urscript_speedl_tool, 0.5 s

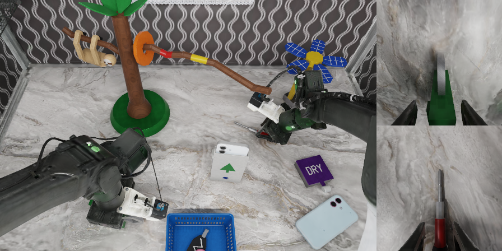R 219 684 461, -47 83 30, 53 -1 85, 36. L -152 636 207, -3 100 2, -19 1 -98, 55. Camera 714, 1 82 57, 100 -1 0

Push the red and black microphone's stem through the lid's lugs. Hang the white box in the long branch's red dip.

speedl(in_tool([0.000, 0.000, 0.001, 0.00, 0.00, 0.00]), a=5) # right
rq_move(158) # right
speedl(in_tool([0.000, 0.001, 0.000, 0.00, 0.00, 0.00]), a=5) # left
rq_move(101) # left
